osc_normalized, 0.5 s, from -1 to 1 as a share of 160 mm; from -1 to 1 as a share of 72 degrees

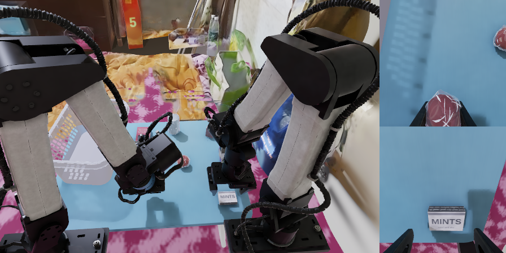R 165 -169 41, 2 0 -100, -1 -100 0, 74. L 198 52 53, 51 -3 -86, 0 -100 3, 33. Camera -249 0 666, 73 -9 -67, -9 -100 4

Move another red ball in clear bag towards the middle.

[-0.032, -0.012, -0.089, -0.009, 0.016, -0.001, -0.59, -0.014, 0.024, -0.105, 0.014, 0.012, 0.000, 0.34]
